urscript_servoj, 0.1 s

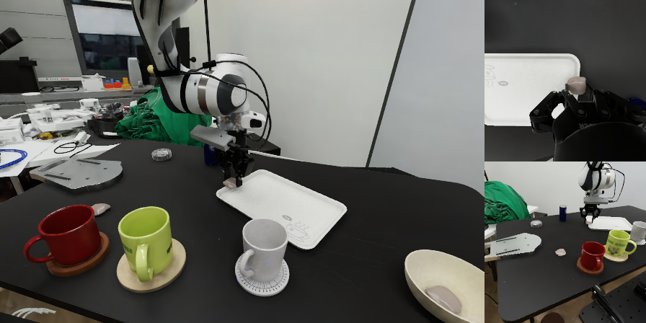R joints -7 47 -3 -102 2 150 21, 635 -119 31, 0 -1 -100, 53 85 -1, 46. Camera 33 -261 392, 89 17 -43, 20 -98 3
servoj([-0.1237, 0.8228, -0.0600, -1.7840, 0.0433, 2.6230, 0.3626])
rq_move(121)

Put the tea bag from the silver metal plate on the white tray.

servoj([-0.1326, 0.8102, -0.0496, -1.7916, 0.0504, 2.6095, 0.3421])
rq_move(237)
